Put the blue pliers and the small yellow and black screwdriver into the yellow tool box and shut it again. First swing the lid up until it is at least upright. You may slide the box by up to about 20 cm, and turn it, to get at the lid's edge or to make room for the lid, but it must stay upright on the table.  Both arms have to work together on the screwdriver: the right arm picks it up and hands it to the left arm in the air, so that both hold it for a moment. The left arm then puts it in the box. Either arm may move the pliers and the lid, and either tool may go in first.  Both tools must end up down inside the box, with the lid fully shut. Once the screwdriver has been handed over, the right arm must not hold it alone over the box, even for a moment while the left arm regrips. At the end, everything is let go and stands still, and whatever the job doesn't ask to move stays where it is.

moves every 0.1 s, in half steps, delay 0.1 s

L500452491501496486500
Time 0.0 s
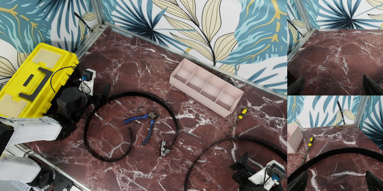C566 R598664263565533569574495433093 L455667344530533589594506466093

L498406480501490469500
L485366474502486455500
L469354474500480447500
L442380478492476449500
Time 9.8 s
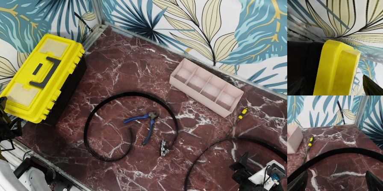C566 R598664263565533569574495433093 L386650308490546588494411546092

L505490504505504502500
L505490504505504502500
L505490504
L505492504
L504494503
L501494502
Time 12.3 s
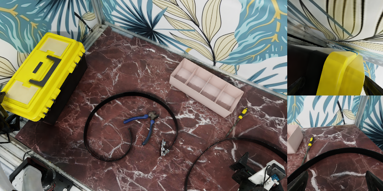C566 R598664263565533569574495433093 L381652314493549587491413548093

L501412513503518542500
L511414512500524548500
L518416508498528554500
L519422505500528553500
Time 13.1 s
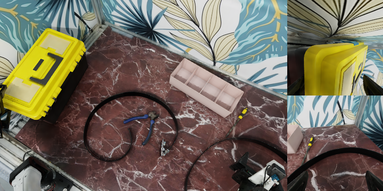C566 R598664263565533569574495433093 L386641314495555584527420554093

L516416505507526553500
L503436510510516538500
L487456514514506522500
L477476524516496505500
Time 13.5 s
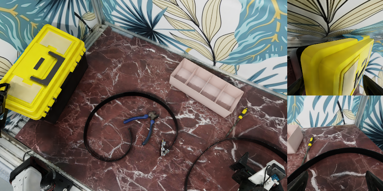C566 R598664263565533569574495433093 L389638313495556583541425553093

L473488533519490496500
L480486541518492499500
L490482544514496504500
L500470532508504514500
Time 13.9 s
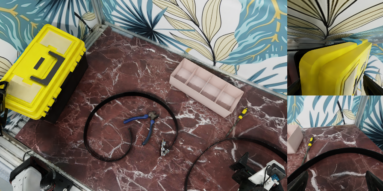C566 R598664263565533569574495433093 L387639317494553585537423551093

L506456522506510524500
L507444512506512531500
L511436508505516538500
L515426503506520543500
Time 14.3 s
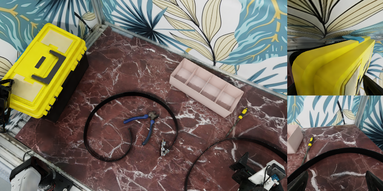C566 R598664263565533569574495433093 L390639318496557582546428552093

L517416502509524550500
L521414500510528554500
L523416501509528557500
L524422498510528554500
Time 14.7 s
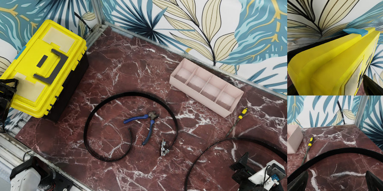C566 R598664263565533569574495433093 L394635317496558581561437548093

L524424498509528552500
L521426497510526551500
L521428497510526551500
L525428495511528553500
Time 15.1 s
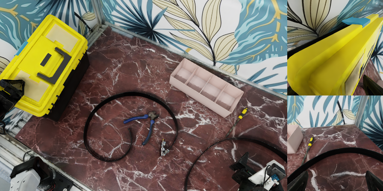C566 R598664263565533569574495433093 L400631315497560580577450540093

L526426493512528555500
L517430497515522547500
L504434503516514537500
L479440487514508529500
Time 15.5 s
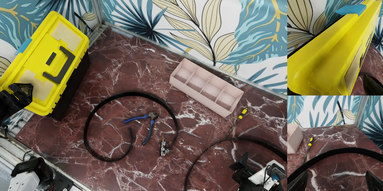C566 R598664263565533569574495433093 L405628312498561580589465529093

L466442468509506525500
L465440458502512524500
L482460451488522520500
L498476464476536518500
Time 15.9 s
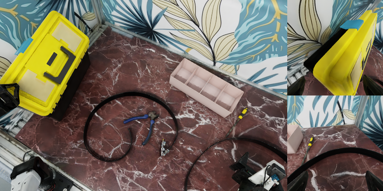C566 R598664263565533569574495433093 L398618307490556582592474529093

L506486478469544518500
L509490495465552515495
L506492503468552516495
L506494515471552514500
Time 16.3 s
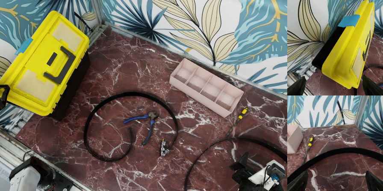C566 R598664263565533569574495433093 L396615308501567574598484513089

L507496521473552513500
L521492534480550509500
L531490540487546505500
L535492538491536500500
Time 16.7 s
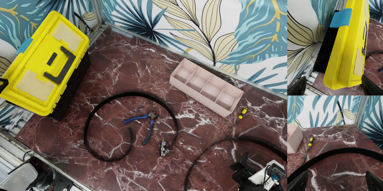C566 R598664263565533569574495433093 L396614316515575564599488491089

L528488526494526501500
L517488522494522501500
L509492520494518501500
L505494518493518499500
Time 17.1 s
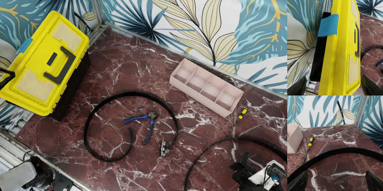C566 R598664263565533569574495433093 L399612321521576561597490479089

L507496512493516499500
L508496509493516499500
L508496507493516499500
L508496507493514499500
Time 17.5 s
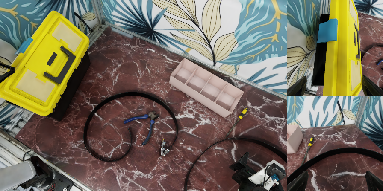C566 R598664263565533569574495433093 L399612325524577559596490473089

L508496507493514499500
L510498501493510499500
L507500496495508498500
L507502492495506498500
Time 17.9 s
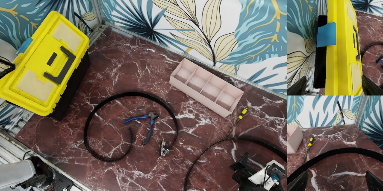C566 R598664263565533569574495433093 L399611327526578557595490470089

L505502493495504498500
L505500493495504498500
L505500493496504497500
L505500493496504497500
L505500493496504497500
L505502493495502498500
L505502493495502498500
L505502493496502497500
L502500492
L502502492
L510522506495502496500
L518544520494504494500
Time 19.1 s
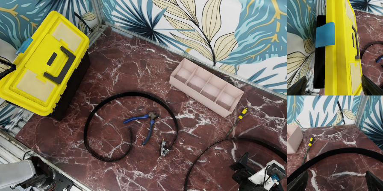C566 R598664263565533569574495433093 L400612327527578556594490468089

L521558525494502494500
L516554525
L507540521
L503532517
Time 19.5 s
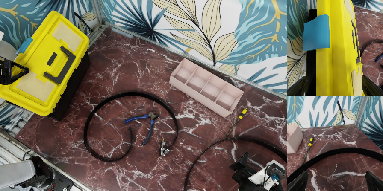C566 R598664263565533569574495433093 L404622330532579552593485466089

L496516509504496503460
L494506506502496503460
L492498502502496503460
L488500502499496507460
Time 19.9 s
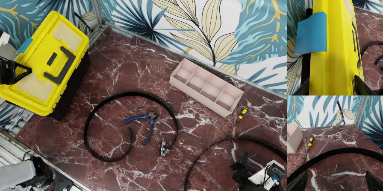C566 R598664263565533569574495433093 L405624331533578553593483467064

L488502502499498507460
L488502502499498507460
L503494496506498522490
L518484492511498535490
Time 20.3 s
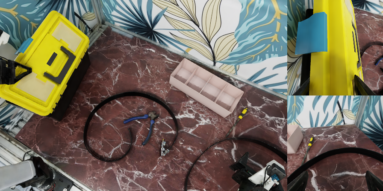C566 R598664263565533569574495433093 L406624331533578554593484467064

L532478487515498547490
L532478484515498551490
L528486484514496554460
L526494485512494555460
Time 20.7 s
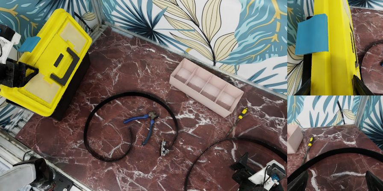C566 R598664263565533569574495433093 L415619328518577561593506464060

L525502484511492556460
L524506482511490556460
L522510483511488556490
L520512482512488558490
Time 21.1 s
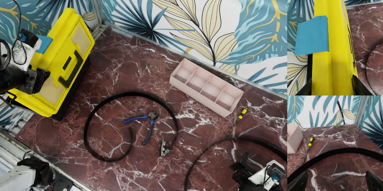C566 R598664263565533569574495433093 L427617324501573569587533464057

L515514482513486559490
L514516481513484559490
L511518482514484561460
L510520481515482563460
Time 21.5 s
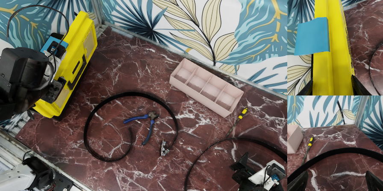C566 R598664263565533569574495433093 L436619321489567574579551466055

L478512489509484545460
L449504499505486529490
L437498503500486521490
L441498501501488522490
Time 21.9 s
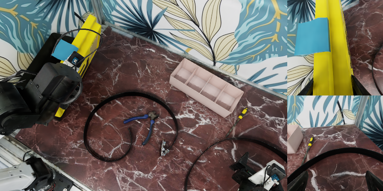C566 R598664263565533569574495433093 L439620320484563576575558468054

L447498500497488520516
L446496498496488514516
L448496497496488514534
L463496495498492513520
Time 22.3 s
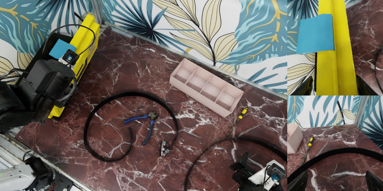C566 R598664263565533569574495433093 L436620321481564575576558470078

L469496494498494513510
L475496496498494513500
L475496496498494513500
L475494496500494512500
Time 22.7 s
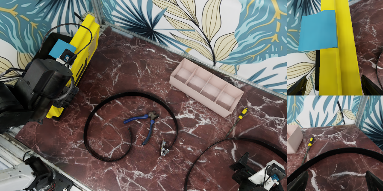C566 R598664263565533569574495433093 L435620321480564574576558470088

R501500531496494509489 L492470491500494509500
R504500560493488516489 L509446483501494506500
R504498580491484521494 L519430480503494505500
R499514581486486528489 L525432479505492502500
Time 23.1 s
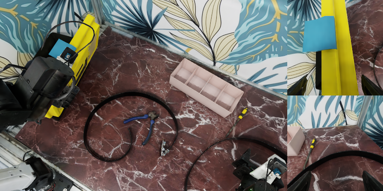C566 R599661271561535571577497436083 L440614319484564575576556468088

R494536572479488537489 L524442477505488502500
R492548564476490539494 L527446478505488502500
R493548557475492537489 L535472485502490499500
R492546551475496537489 L541498491498492497500
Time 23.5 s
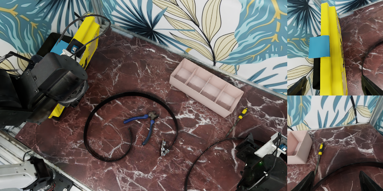C566 R601662284552548571579504439067 L451606316489565576580551468088

R492540548474496535494 L546516497494496494500
R492534543475498533489 L548536500489500492500
R491532537475498533489 L551550501483506491500
R489532534472500532494 L553562500481508490500
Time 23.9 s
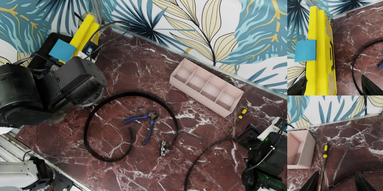C566 R602663293544560567579509439051 L459611315494569572582545464088

R487532518478500526500 L538552502484508495500
R485530515477500524491 L538560502483510498500
R485530513475500525491 L538566502480514497500
R487522526473500526495 L541580500477516499500
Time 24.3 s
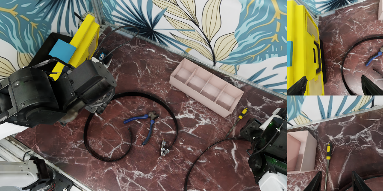C566 R603665298538569561577512438043 L466620314502576565582536455088

R485518515479500521500 L529558502484512500500
R481522506478500522500 L531560501482514501505
R478526501475500525500 L534566499479516500505
R479522512473500526500 L537582497476518502500
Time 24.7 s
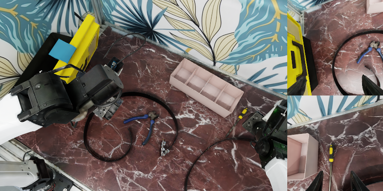C566 R604664302533576556576514436043 L472630312509582556579528446092

R480522505478500522500 L528564500481514504500
R476524495476500523500 L534562499481512506500
R472526491472500525500 L538560499479510507500
R473522497472502527500 L546572497474510510500
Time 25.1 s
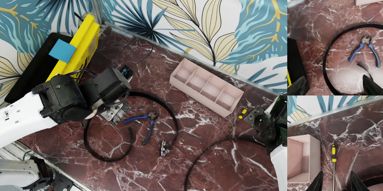C566 R603663305527582550574515435043 L478640311513588545575521437092

R476524493476502523500 L533554498478506510500
R470538483474502524500 L543542494479504512500
R466550476471502526500 L552532491479504512500
R466554480469502527500 L562542488475502516500
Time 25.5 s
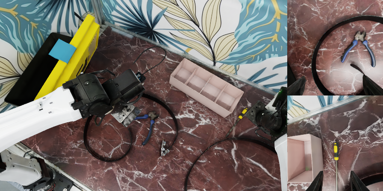C566 R602665306520588542572516432043 L488650311511594533572515432092

R471546482473502522500 L535540485478502517500
R473534481479502516500 L528542477475502516500
R475522480486500512500 L530538472473502513500
R481514486491500508500 L543540471472502511500
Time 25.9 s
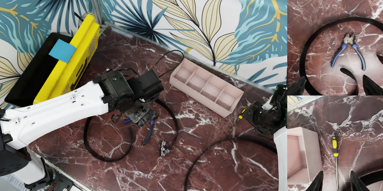C566 R601669305515592536570515431043 L496655309509597523570510429092

R482512492492500507500 L532540471475502512500
R483510491492500507500 L508546477478502514500
R483510491492500507500 L491542484484500512500
R484510493494498506500 L488542491487500510500
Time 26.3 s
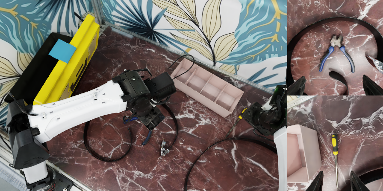C566 R600669304515592535570515430043 L502661305509599512568503427092

R485510494494498506500 L488544495490500510500
R485510494494498506500 L487546498491500512500
R485510494494498506500 L488542500492500511500
R485510494494498506500 L485540502492500511500
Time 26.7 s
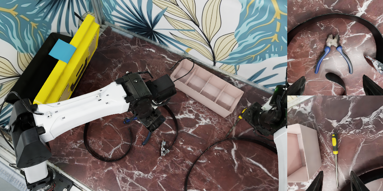C566 R600669304515592535570516430043 L503664304510599509568500427092

R485510494494498506500 L482538501492502511500
R485510494493500504500 L483540503492502511500
R487510493493500504500 L481538504493502513500
R488510495495500503500 L481534504495500512500
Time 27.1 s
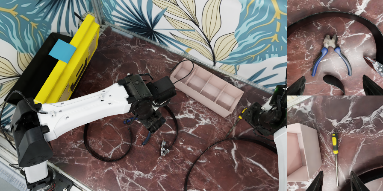C566 R600669304514593535570516430043 L504667303510599507568498426092

R491510496 L480526505498500513500
R491510496 L480522505498500513500
R491510496 L478520506498500513500
R491510496 L478520506498500513500
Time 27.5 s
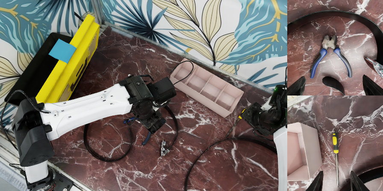C566 R600669304514593535570516430043 L504668303511599506567498426092

R491512496 L478520506498500513500
R491510496 L477520504496500514500
R493510495 L477520504496500514500
R494510494 L477520504496500514500
R495510496 L477520504496500514500
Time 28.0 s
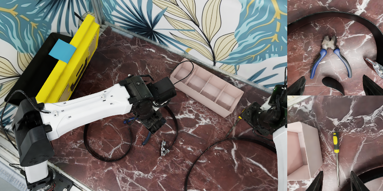C566 R599669304514593535570516430043 L504668303511599506567497426092

R494510494 L475520505496500514500
R495510496 L475520505496500514500
R495510496 L477516504498500513500
R495510496 L480512502498502513500
R495510496 L479510500500502512500
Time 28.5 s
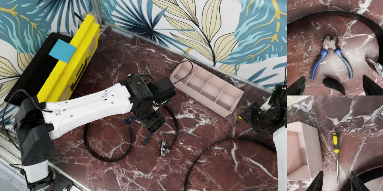C566 R599669304514593535570516430043 L504669304509599506568498426092

R495510496 L479510500500502512500
R495508496 L482510501499502510500
R496506497 L482510501499502510500
L482510501499500510500
L482510501499500510500
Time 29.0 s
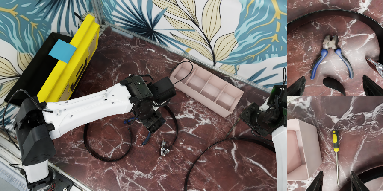C566 R599670304513593533570515430043 L503669304509599506568498426092

L482510501499500510500
L482510501499500510500
L482510501499500510500
L482510501499500510500
L482510501499500510500
L487508501499500507500
L490504503
L493500504
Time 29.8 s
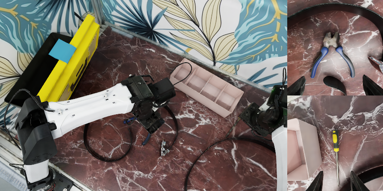C566 R599670304513593533570515430043 L502670303507600504568499426092

L493500504
L493500504
L493500504
L493500504
L495500503
L497500502
hold
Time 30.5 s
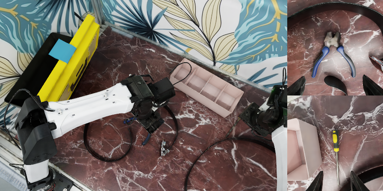C566 R599670304513593533570515430043 L502670304506600505568499426092

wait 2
R513514520503498498500 L511524512
R527528540504498495500 L522548522
R539538558508498493500 L530566529
R548540565510498490500 L535566533
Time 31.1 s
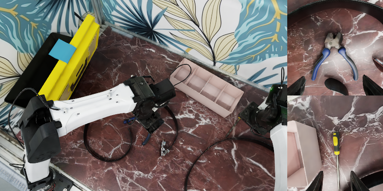C566 R600675308513593533570515430043 L502677305502600503568501426092

R544530553512496489500 L533546527503500494500
R542520546512496489500 L532532524506500490500
R533514534511496491500 L528524517506500490500
R529512527511498491500 L523526512504500491500
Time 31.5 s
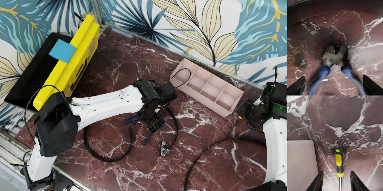C566 R603682314515592536571515431043 L504684308503600504568501426092

R523516517508498493500 L514534508
R520520512508498493500 L510540506
R519530505504498495500 L507530505
R516538500 L509516504
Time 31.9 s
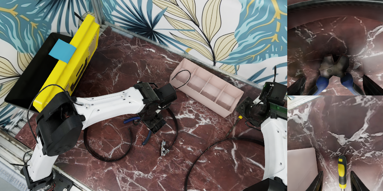C566 R604686316516591538572516432043 L505688308504600504567500426092

R517524502 L509514504
R517514502 L509512504
R516510500503500496460 L509514504503498496460
R514510497501500497460 L509514504503498496460
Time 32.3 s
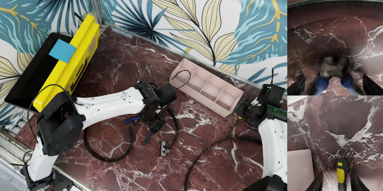C566 R605687317517591539572516432018 L505688308504600504567500426065

R512508498501500497480 L508514502501498497460
R512508498499500498486 L503514498499498498460
R512508498499500498486 L502514499500498500460
R512508498499500498486 L502514499500498500460
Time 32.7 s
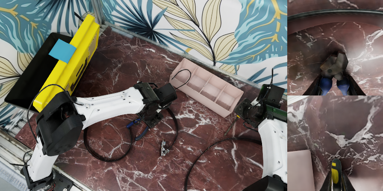C566 R605687317517591539572516432015 L506688309505600505567500426044

R512508498 L502514499500498500460
R512508498 L502514499500498500460
R512472498 L502476499
R511434496 L501440497
